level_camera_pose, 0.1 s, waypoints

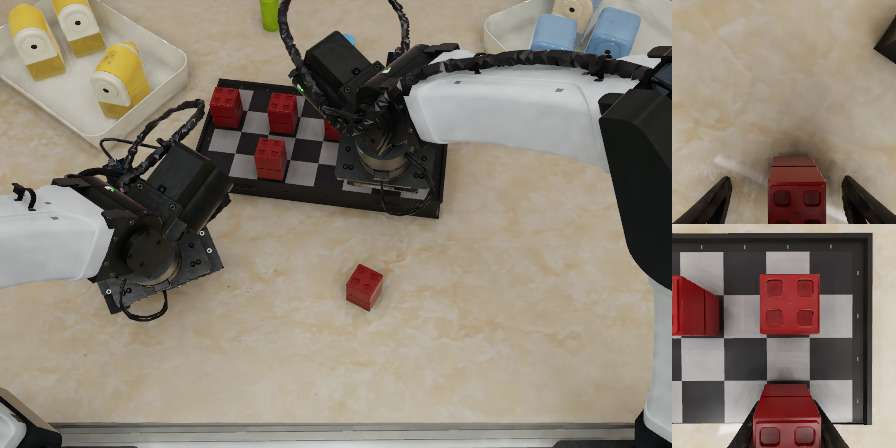R 51 648 469, 7 90 42, 99 0 -16, 31. L -211 688 362, -17 90 39, 90 -1 43, 79. Camera 713, -1 85 52, 100 1 0
R513662367507590542599500484031 L447672341483590539590499543079

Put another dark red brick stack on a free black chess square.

R513664366507591541599500484025 L448674341483590539591499542080
